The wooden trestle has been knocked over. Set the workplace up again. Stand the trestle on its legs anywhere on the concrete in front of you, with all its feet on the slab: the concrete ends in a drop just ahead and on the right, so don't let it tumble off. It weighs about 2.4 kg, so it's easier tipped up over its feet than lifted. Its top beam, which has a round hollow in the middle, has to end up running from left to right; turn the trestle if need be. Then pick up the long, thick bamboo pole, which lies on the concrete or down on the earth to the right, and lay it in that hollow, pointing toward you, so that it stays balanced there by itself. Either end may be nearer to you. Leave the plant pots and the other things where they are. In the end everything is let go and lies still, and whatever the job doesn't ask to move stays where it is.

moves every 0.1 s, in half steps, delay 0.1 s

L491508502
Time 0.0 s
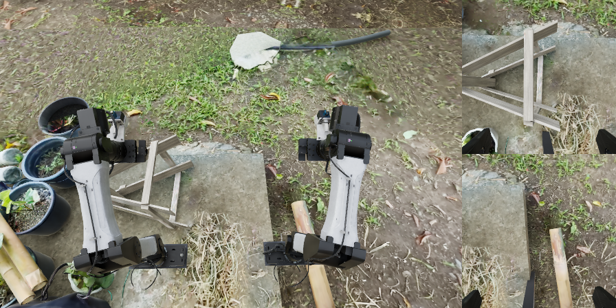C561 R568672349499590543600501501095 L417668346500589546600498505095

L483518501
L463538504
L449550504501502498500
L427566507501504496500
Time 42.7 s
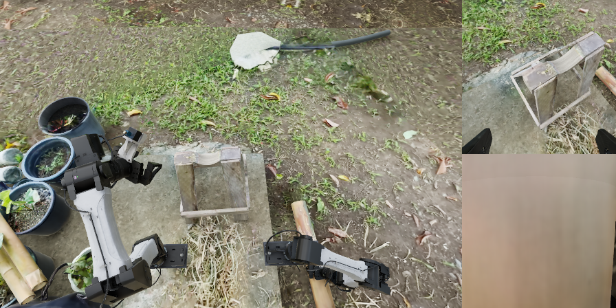C561 R612861274482595527598515512095 L432669340538571560588493453094

R496506501
R496506501
R496506501
R496506501
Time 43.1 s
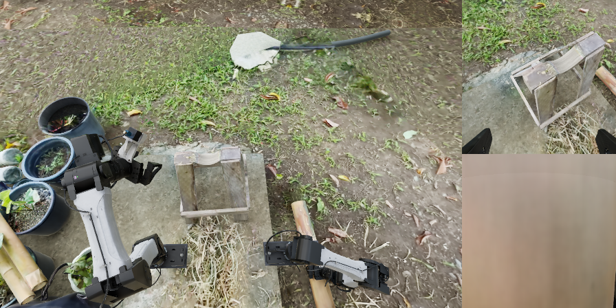C561 R612861274482595527598515512095 L432669340538571560588493453094

R496504501
R496502501
R495502503
R495500503
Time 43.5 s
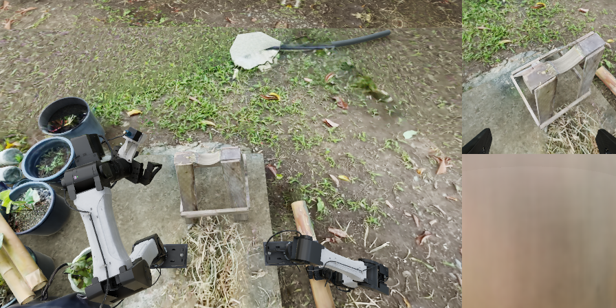C561 R612862274482595527598515513095 L432669340538571560588493453094

R498500501
hold
R499500502500500500460
R499500502500500500460
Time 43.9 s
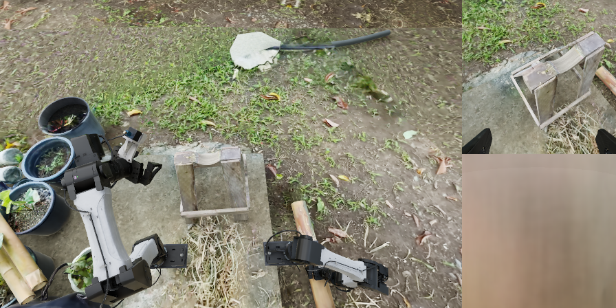C561 R612862274481594527598516514089 L432669340538571560588493453094

R501498502501502498460
R506498502501502498460
R504498501501502498460
R508472500
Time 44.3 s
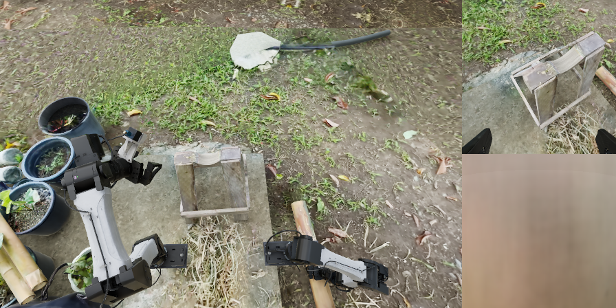C561 R612862274481594527598516514090 L432669340538571560588493453094

R506448502
R508408500
R517374499
R537352501
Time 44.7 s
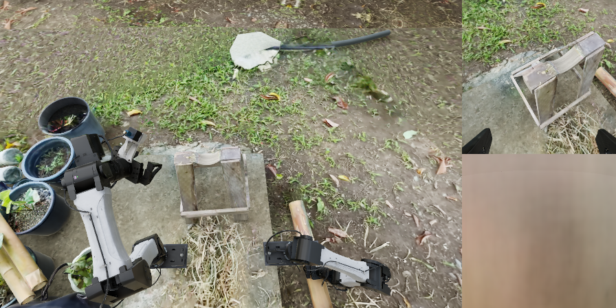C561 R606857274480595524598517513090 L432669340538571560588493453094

R558346503509504492490
R563352504509504490490
R550358509509504492490
R528398512511504497490
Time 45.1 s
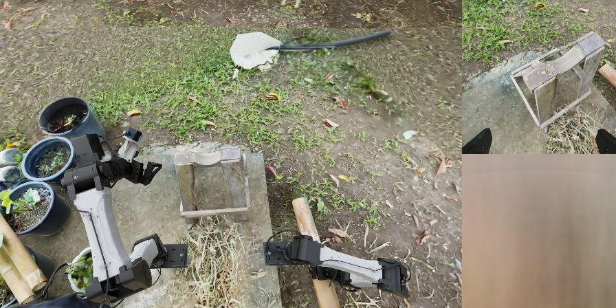C561 R611835272483596521598514513090 L432669340538571560588493453094

R509434517512504502490
R500462521513504506490
R495468524515502506490
R498468522515504506490
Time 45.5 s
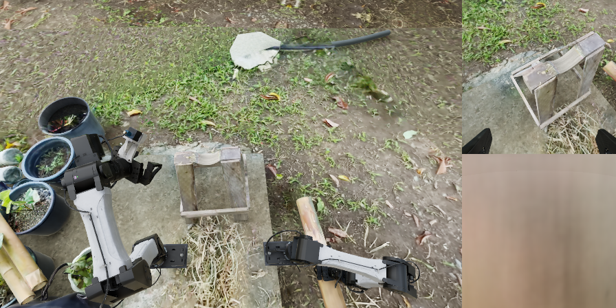C561 R613831271485597521598513513090 L432669340538571560588493453094

R498468522515504506490
R498468522513504506490
R500472521513504504490
R505480518512504502490
R505490512508502500490
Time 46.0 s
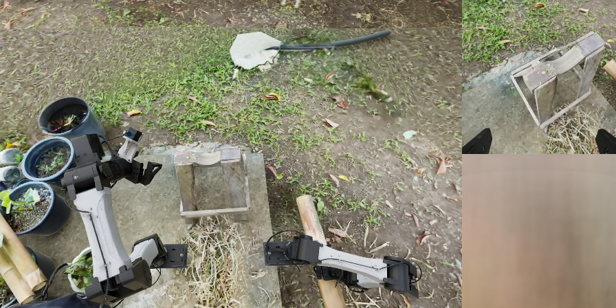C561 R612827273483595525598514513090 L432669340538571560588493453094

R502496509
hold
hold
hold
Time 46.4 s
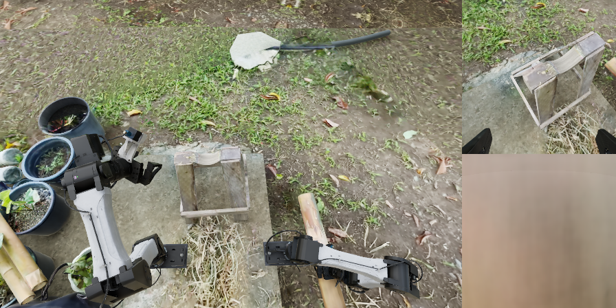C561 R612827274483595527598514512090 L432669340538571560588493453094

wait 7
R501496496
R501490498
R501474498
R499462498
R495446503
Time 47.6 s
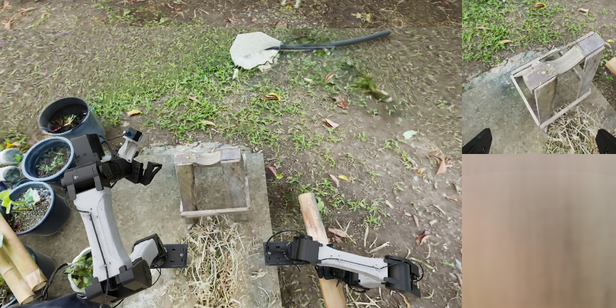C561 R613825274483595527598514513090 L432669340538571560588493453094

R491438508
R482426526
R475420543
R465418567503502503490
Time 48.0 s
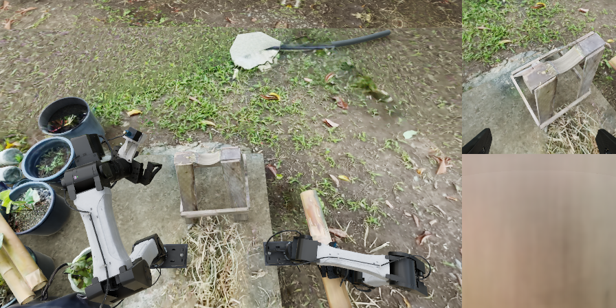C561 R613812276485595525598512513090 L432669340538571560588493453094

R462418585
R462420608507506498490
R469422624509508492490
R481422640510512486490
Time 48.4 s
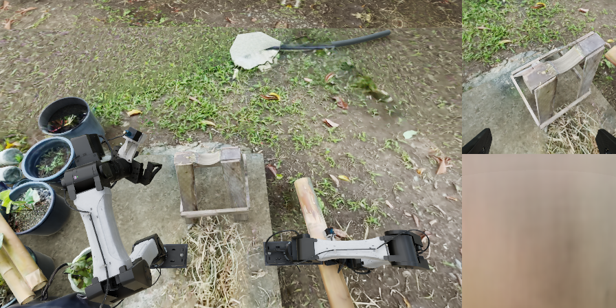C561 R605799289481595525597515517090 L432669340538571560588493453094

R493422650513514483490
R502418661516518482490
R507416671520520481490
R504408681524522482490
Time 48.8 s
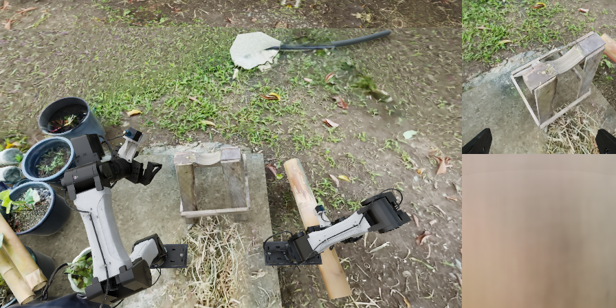C561 R596785311482595524597513522090 L432669340538571560588493453094

R503402691527524485490
R496394695531526488490
R492390700532524491490
R495384707534524491490
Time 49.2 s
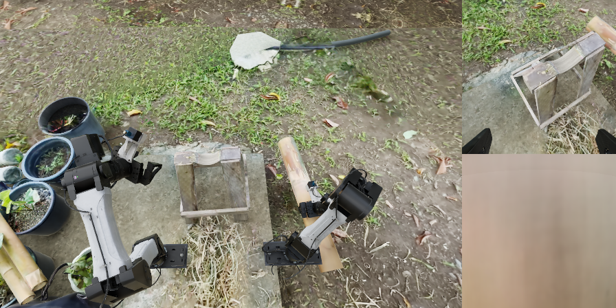C561 R585770336483595527597512521090 L432669340538571560588493453094

R501374721538524486490
R505364729541522483490
R505354735543522482490
R502344732545522482490
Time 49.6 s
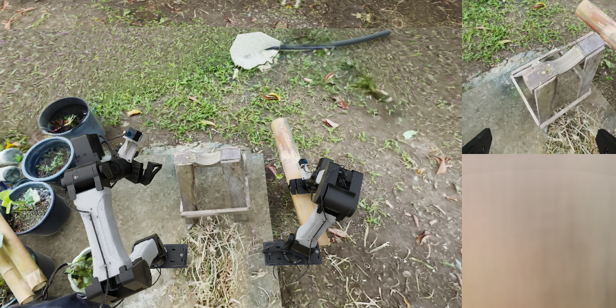C561 R575759355480594527597515519090 L432669340538571560588493453094

R494336730547522483490
R484332706546520485490
R476330687546518485490
R464328656545516488490
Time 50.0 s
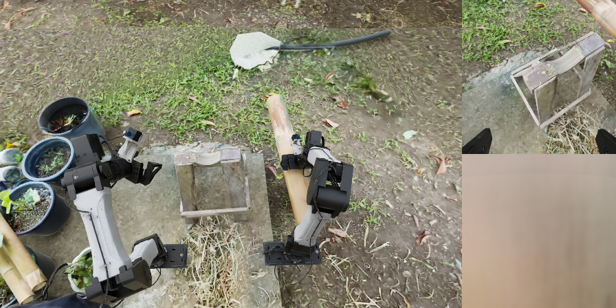C561 R564740377480593530597516516090 L432669340538571560588493453094

R455320637547516489490
R444308611548514492490
R436288596552514493490
R429264585559514497490
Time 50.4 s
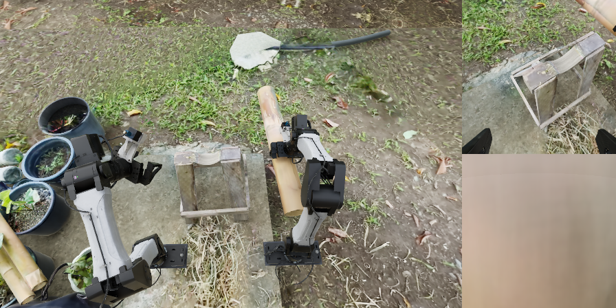C561 R549728378477595522597520513090 L432669340538571560588493453094

R424250586565514499490
R418250586568514502490
R411258582568514504490
R400280575565516505490
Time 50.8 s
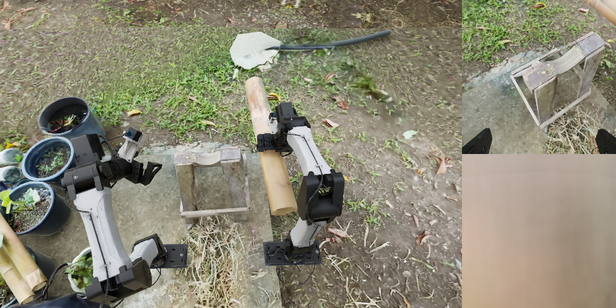C561 R534708374475594522596523514090 L432669340538571560588493453094

R392300568563518506490
R379324564563522506490
R370340565564524509490
R355366572566528509490
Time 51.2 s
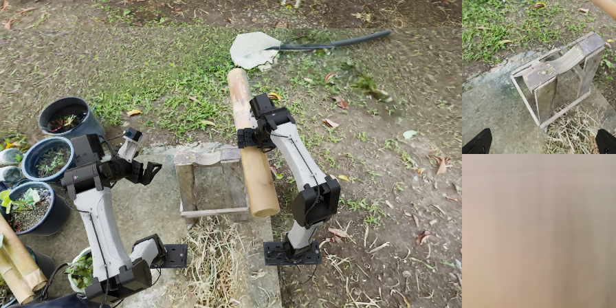C561 R511690365474594522596523515090 L432669340538571560588493453094

R343388578566530509490
R345410587564532509490
R349420593564534511490
R372418600565536513490
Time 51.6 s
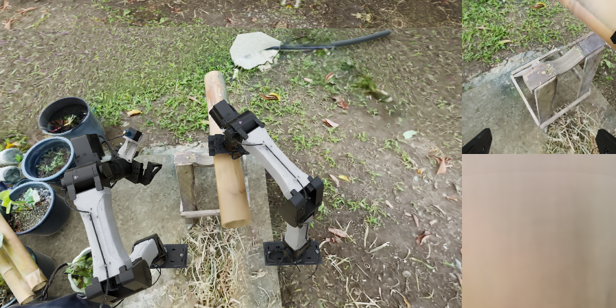C561 R488688357478595521597519516090 L432669340538571560588493453094

R390410603568536516490
R418406607568532518490
R436406610568530518490
R459418609562526516490
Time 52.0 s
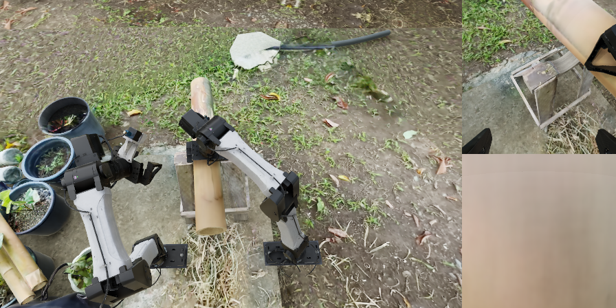C561 R475689353482596521598516513090 L432669340538571560588493453094

R470430606556522515490
R477442599553518512490
R474450594548516512490
R471454591547512512490
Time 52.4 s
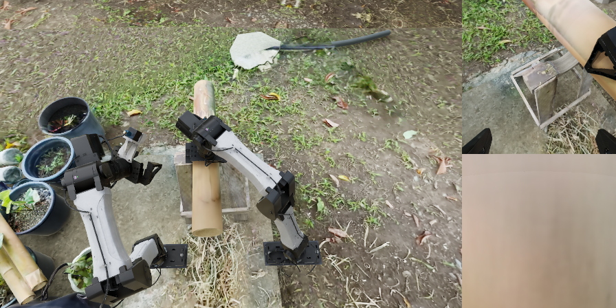C561 R477691351487597518599512509090 L432669340538571560588493453094

R469460591544512513490
R467464588544510513490
R468468586542508513490
R468470586542508513490
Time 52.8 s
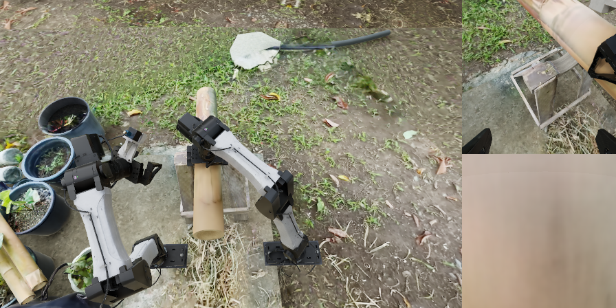C561 R478693349489599513599510509090 L432669340538571560588493453094

R470474585541508510490
R470478585541508508490
R470482585541508508490
R469476591545508509490
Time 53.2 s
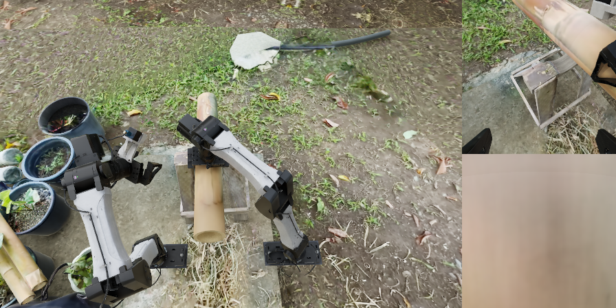C561 R479694347490599508599509509090 L432669340538571560588493453094

R467472597547508512490
R464468600550508513490
R463468602550508513490
R463468602552508514490
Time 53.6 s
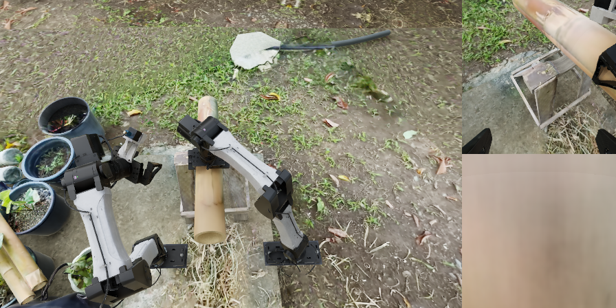C561 R479695346491599506599508509090 L432669340538571560588493453094

R465466602552508514490
R464466600552508514490
R465466596550508513490
R467466588547506512490
R473468577541506510490
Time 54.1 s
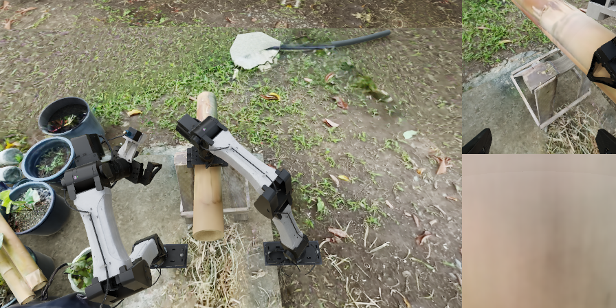C561 R477694350490599512599509509090 L432669340538571560588493453094

R476472566535506508490
R482480553529504507490
R485486544523504507490
R486490533517502505490
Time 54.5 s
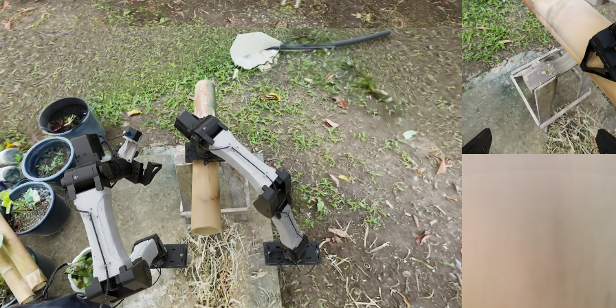C561 R476692355488597522599510508090 L432669340538571560588493453094

R489494524513502506490
R491496516509502505490
R495498509
hold
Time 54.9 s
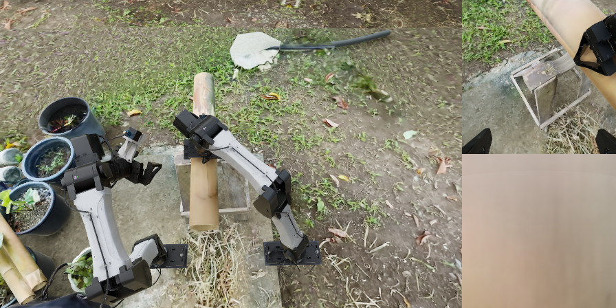C561 R474691358487595528599512508090 L432669340538571560588493453094

hold
R501496496
R501494496
R501492498
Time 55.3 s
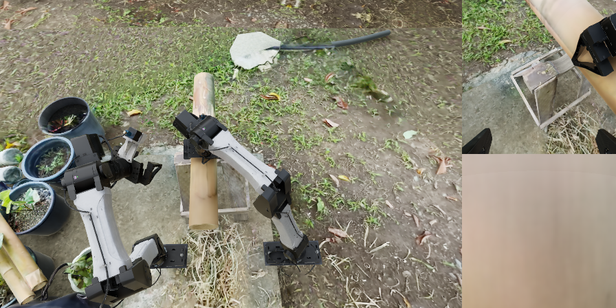C561 R474692358487595528599511508090 L432669340538571560588493453094

R501492498
R501492498
R501492498
R501492498
R501492498
R502520507499500496490
R504550516500502492490
R504578516500504487490
R505590512500504485490
R503566509501504490490
R498552512504504495490
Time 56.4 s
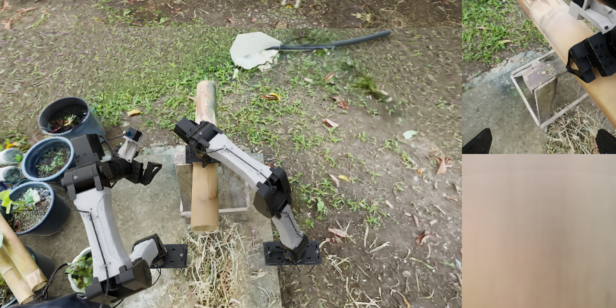C561 R476705358494597525600504507090 L432669340538571560588493453094

R498542514506502500490
R498544512506502500490
R503534505
R503518503
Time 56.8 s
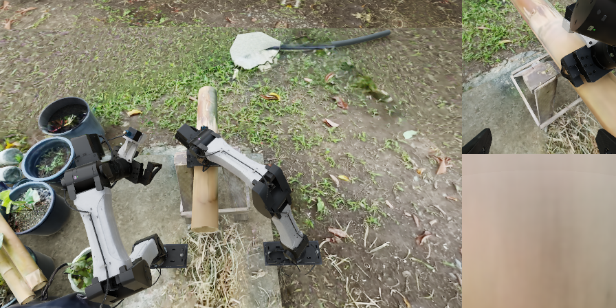C561 R475713359495597526600504506090 L432669340538571560588493453094

R501506504
R501506504
R504510501
R506506500
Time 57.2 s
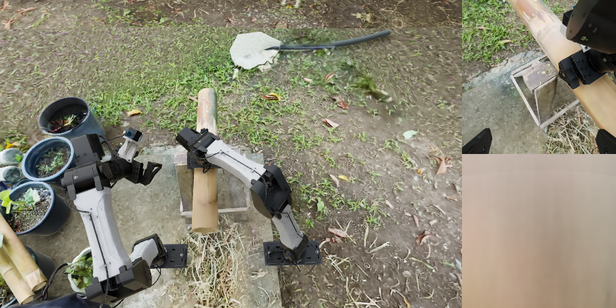C561 R475716360493596527600505506090 L432669340538571560588493453094

R506512500
R506518500
R506518500
R506518500
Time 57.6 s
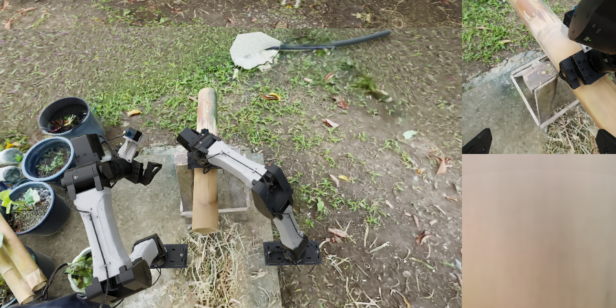C561 R475716360492596528600506506090 L432669340538571560588493453094

R506518500
R506518500500500494490
R506518500500500494490
R506518500500500494490
R506518500500502494490
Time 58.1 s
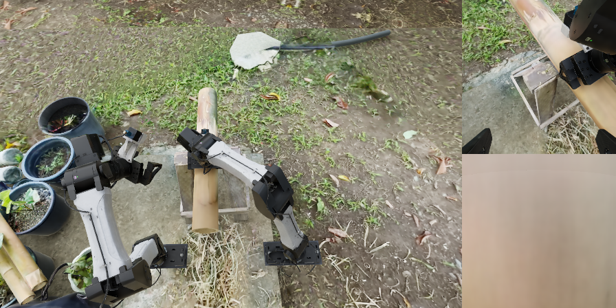C561 R475716360492596528600507506090 L432669340538571560588493453094

R506518500498502493490
R506518500497502495490
R506516500
R506516500
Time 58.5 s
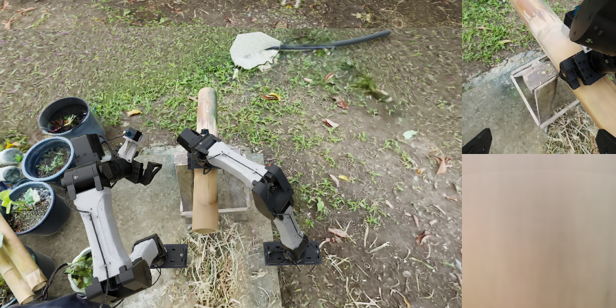C561 R475716360492595529600506506090 L432669340538571560588493453094

R506516500
R506516500
R506516500
R504516499
R504516499
R504514499
R504514499
R504514499
R504514499
R504514499
R504514499
R504514499
R504514499
R504514499
R504512499
R504512499
R510526488492500493490
R516538480486500490490
R521550471481500486490
R528562462475498484490
R527562464475498484514
R527560464475498484506
R527560464475498484506
R522554463477498487500
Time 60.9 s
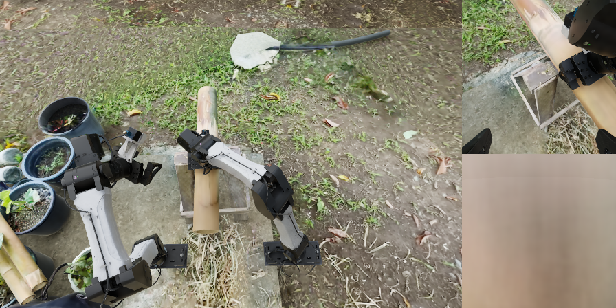C561 R476717361495595530600503505094 L432669340538571560588493453094

R500500500500500500500
hold
hold
R501502496
